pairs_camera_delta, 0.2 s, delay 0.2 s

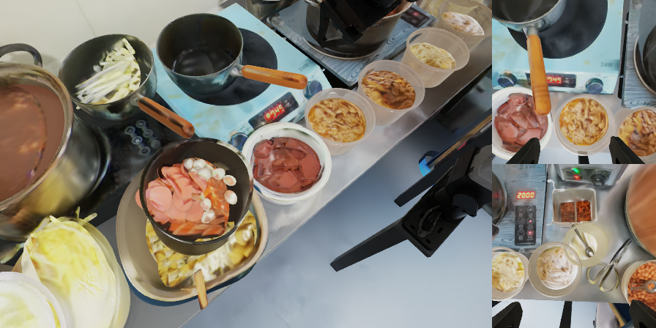R 614 -516 575, -31 10 94, 75 -58 31, 92. L 141 -211 459, -27 13 95, 72 -63 29, 61. Camera 591, 0 -45 -89

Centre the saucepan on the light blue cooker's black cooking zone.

L: position x=-72 y=+4 z=+38 rotation rx=-0.9 ry=-5.0 rz=-8.4 grip=-1
